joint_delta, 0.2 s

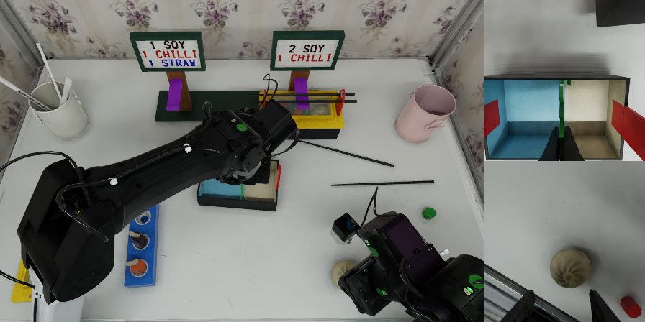R joints 33 44 31 -61 -1 1, 124 -216 76, 24 19 -95, 55 -84 -3, 52. L joints -48 121 99 -55 -12 -42, 338 -11 79, 31 -2 -95, -8 -100 0, 3. Camera 8 -9 717, 49 0 -87, 0 -100 0

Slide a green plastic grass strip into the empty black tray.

R503490489493522533501 L500495498501502502497
